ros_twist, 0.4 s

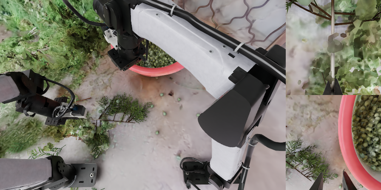R 344 41 170, 16 12 -98, 63 -77 1, 27. L 202 254 24, -6 -42 -91, -99 11 2, 3. Camera 57 -3 571, 40 -2 -92, -2 -100 2

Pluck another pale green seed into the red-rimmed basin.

right_twist: {linear: {x: -0.124, y: 0.055, z: -0.059}, angular: {x: -0.02, y: 0.06, z: 0.20}}
right_gripper: {position: 0.027}
left_twist: {linear: {x: 0.000, y: 0.000, z: 0.000}, angular: {x: 0.00, y: 0.00, z: 0.00}}
left_gripper: {position: 0.000}
